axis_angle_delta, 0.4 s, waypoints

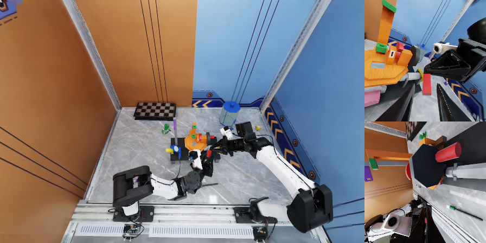R 266 -96 209, 19 80 -57, -6 -57 -82, 2. L 228 -71 189, 86 -52 -1, -44 -74 52, 42. Camera -131 52 897, 64 1 -77, 1 -100 -1

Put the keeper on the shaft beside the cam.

right position: 0.0 0.0 0.0; gripper: 0.0
left position: 0.0 -0.1 0.1; rotation: -0.99 0.04 0.17 0.4; gripper: 3.7
